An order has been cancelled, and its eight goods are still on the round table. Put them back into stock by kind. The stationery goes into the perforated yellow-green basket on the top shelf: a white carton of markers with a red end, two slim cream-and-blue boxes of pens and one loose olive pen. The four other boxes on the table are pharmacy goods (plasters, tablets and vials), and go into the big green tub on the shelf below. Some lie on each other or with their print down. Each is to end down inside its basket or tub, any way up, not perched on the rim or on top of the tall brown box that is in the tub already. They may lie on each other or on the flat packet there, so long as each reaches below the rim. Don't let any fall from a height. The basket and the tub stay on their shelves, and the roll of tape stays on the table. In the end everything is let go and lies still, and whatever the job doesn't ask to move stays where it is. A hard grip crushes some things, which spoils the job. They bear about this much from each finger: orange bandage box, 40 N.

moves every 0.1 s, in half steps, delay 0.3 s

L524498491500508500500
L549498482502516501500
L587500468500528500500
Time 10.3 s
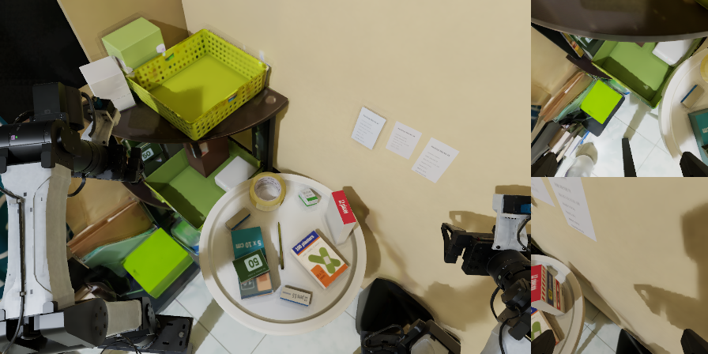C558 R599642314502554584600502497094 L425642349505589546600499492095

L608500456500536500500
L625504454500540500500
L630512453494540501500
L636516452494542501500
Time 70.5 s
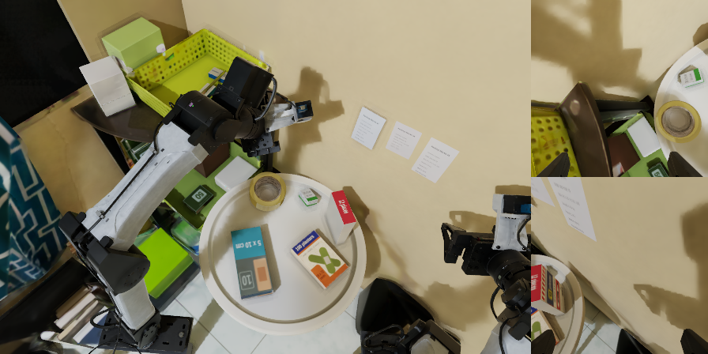C558 R599642314502554584600502497094 L508632370541571558516557419076

L556578449518544566500
L552574447518544566500
L551570446519544564500
L550562447520546563500
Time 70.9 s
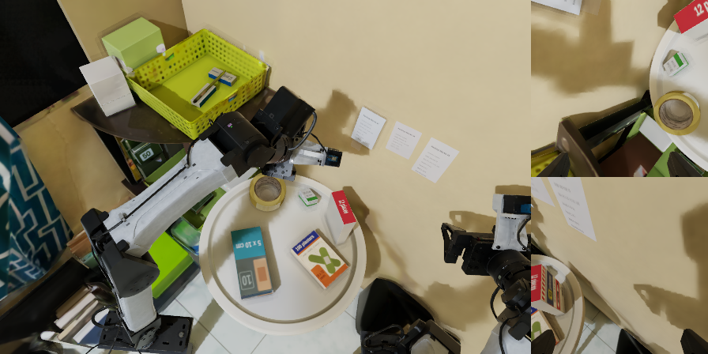C558 R599642314502554584600502497094 L521641360535576555477564427076

L548558446523546562500
L548558446522546564500
L548562446522546564500
L547564448522546564500
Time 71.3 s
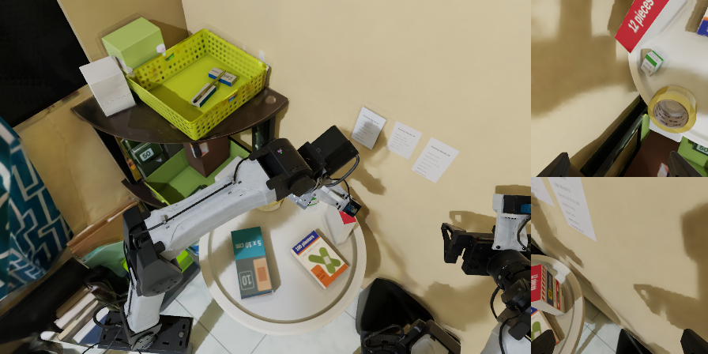C558 R599642314502554584600502497094 L532654350524581553440556442076

L543568450522546564500
L544568451522548564500
L544568458521544558500
L545570464519540554500
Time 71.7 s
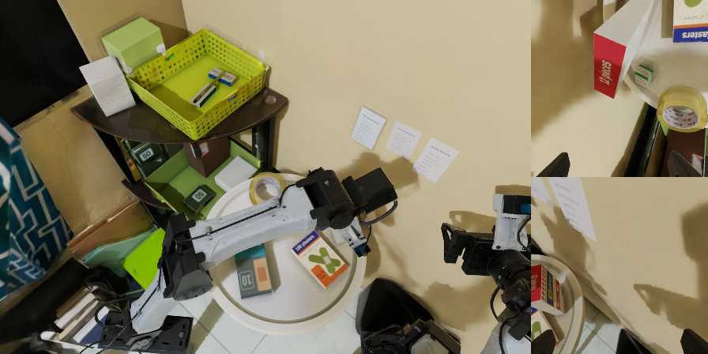C558 R599642314502554584600502497094 L543665340515581556414539467076

L531562476515530544500
L520554483512522534500
L499532492509512524500
L491510496506506515500
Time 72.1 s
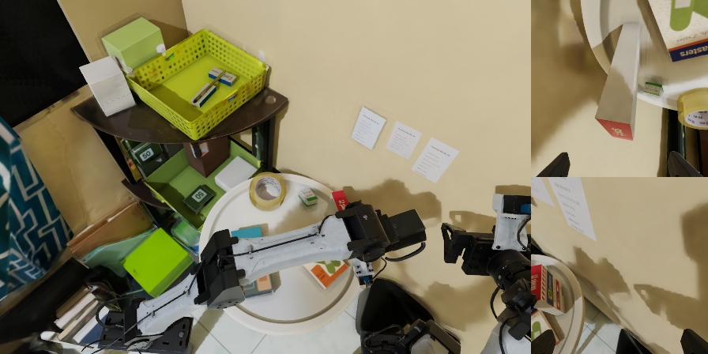C558 R599642314502554584600502497094 L555677332509579560402518491076

L487498500504502511500
L488498499504500508500
L488498499504500508500
L487506498503500510500
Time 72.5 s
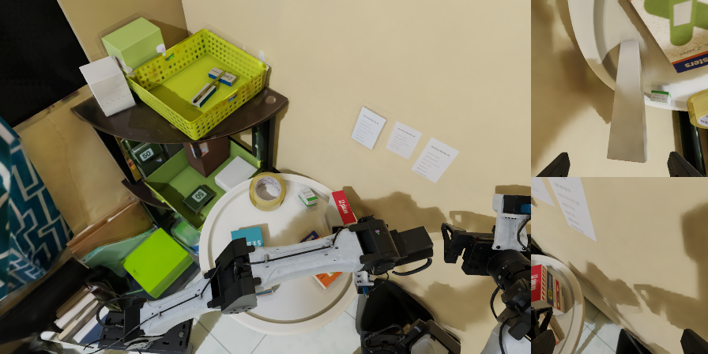C558 R599642314502554584600502497094 L557683330507578562400509499076

L487506500503500510500
L490506500501500506500
L494506501
L498506499
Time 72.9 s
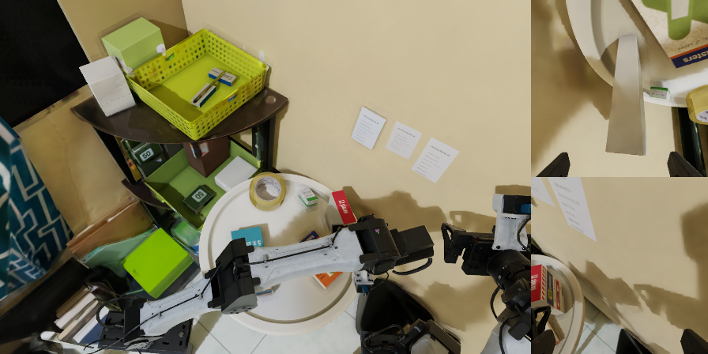C558 R599642314502554584600502497094 L557682331506578563400508500076

L501500498
hold
hold
L501516518499500502500
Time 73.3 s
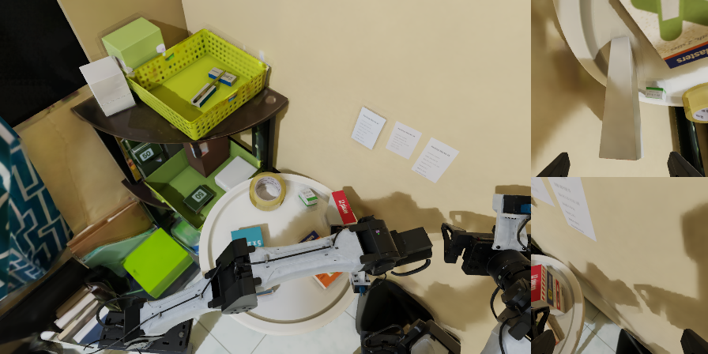C558 R599642314502554584600502497094 L556683331504578563400505500076

L502534537498502503500
L507556548
L506572562
L509564554
L516548542498502493500
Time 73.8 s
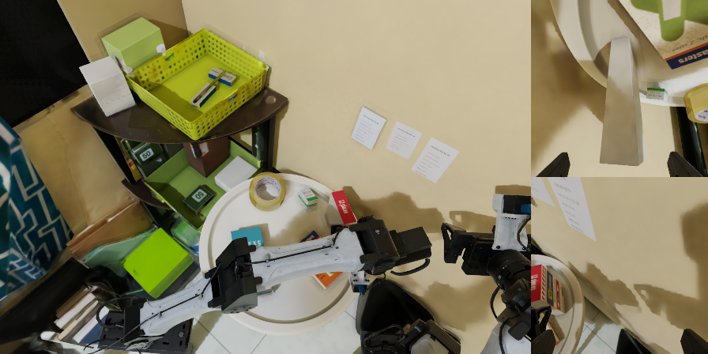C558 R599642314502554584600502497094 L556685332503578563400503501076

L518534526498502493500
L514530518
L509524512497502498493
L504522508496500499493
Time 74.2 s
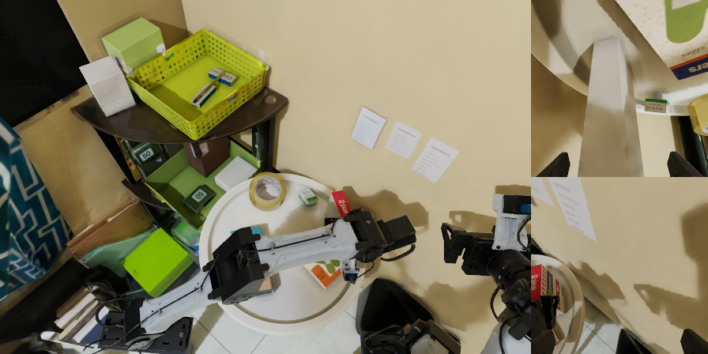C558 R599642314502554584600502497094 L554694340501578563400501500076

L505512506497500498486
L505510504497500498486
L505510504497500498486
L505510504497500498486
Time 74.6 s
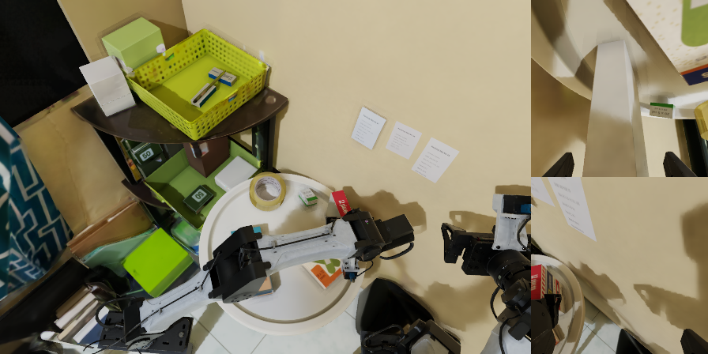C558 R599642314502554584600502497094 L555696342502577563400501501067

L503510502496500499486
L500508503497500500486
L502502501498500499486
L503496500500500497486
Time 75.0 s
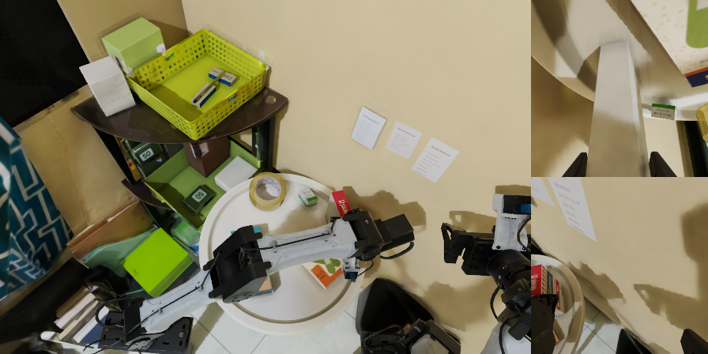C558 R599642314502554584600502497094 L555697342502578563400502501045

L500476497500500500486
L495456494500500500486
L487432488500500500493
L476412482504500498493
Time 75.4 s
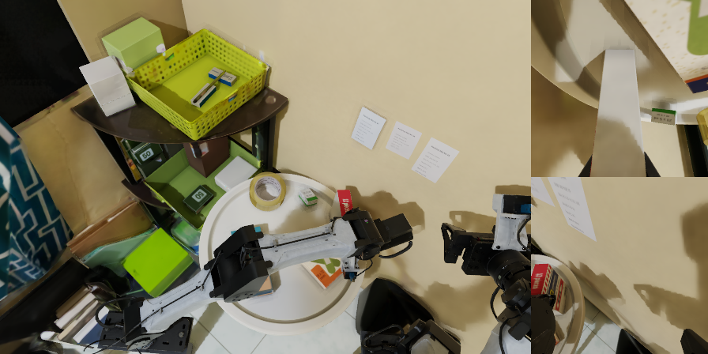C558 R599642314502554584600502497094 L555698342502579562400502501030

L473414480505498496493
L471412478506498495490
L475412484507498490490
L479418484507498490490
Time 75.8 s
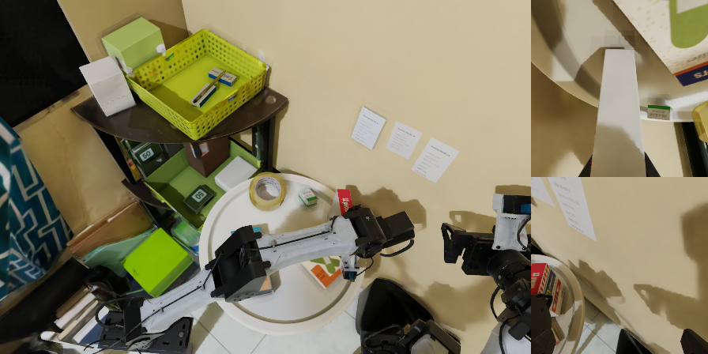C558 R599642314502554584600502497094 L554696341500580560400499501030

L487430488507498490490
L493440492507498490490
L495446494507498490490
L495446494507498490490
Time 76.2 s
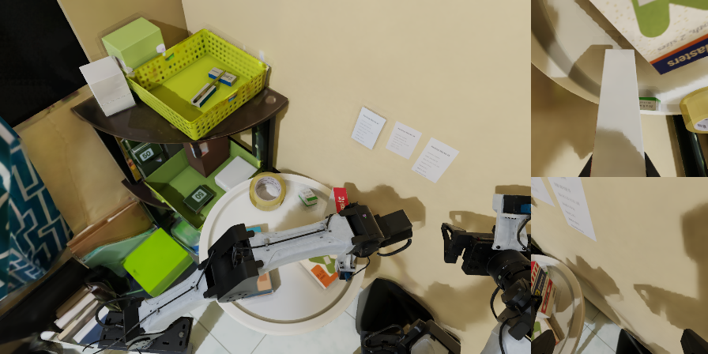C558 R599642314502554584600502497094 L550692339499581559400498501030

L495444494507498490490
L498442493508498489490
L498444496508498489490
L498458499506498492490
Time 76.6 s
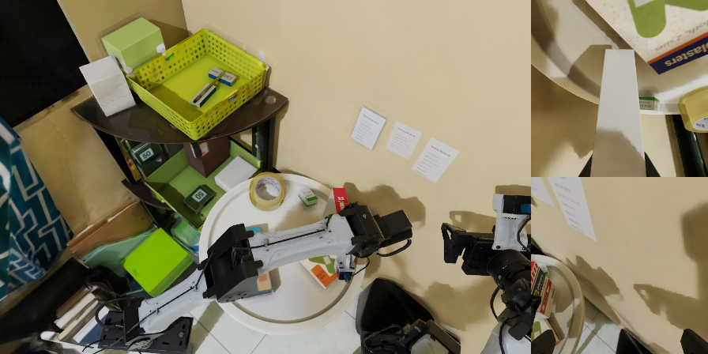C558 R599642314502554584600502497094 L550692339498581559400497501030

L498478503505498496490
L496500505
L499508504
L499508504
